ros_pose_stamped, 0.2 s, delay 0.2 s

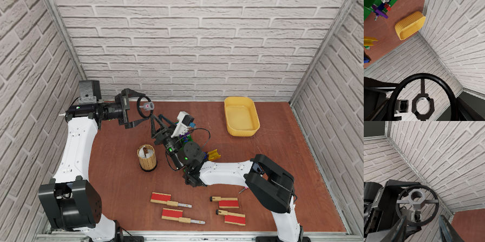R 353 154 327, 79 50 34, 59 -48 -65, 45. L 387 205 348, 44 -83 -33, 77 17 62, 80. Camera -131 70 901, 63 0 -77, 0 -100 0
right_pose: {position: {x: 0.3528, y: 0.1542, z: 0.3272}, orientation: {x: -0.570, y: 0.057, z: -0.645, w: 0.506}}
right_gripper: {position: 0.0447}
left_pose: {position: {x: 0.3866, y: 0.2052, z: 0.3481}, orientation: {x: 0.637, y: 0.509, z: -0.106, w: 0.568}}
left_gripper: {position: 0.0801}

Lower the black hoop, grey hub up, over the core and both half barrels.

right_pose: {position: {x: 0.3522, y: 0.1549, z: 0.3327}, orientation: {x: -0.569, y: 0.052, z: -0.643, w: 0.510}}
right_gripper: {position: 0.0464}
left_pose: {position: {x: 0.3880, y: 0.2052, z: 0.3456}, orientation: {x: 0.638, y: 0.512, z: -0.106, w: 0.566}}
left_gripper: {position: 0.0387}
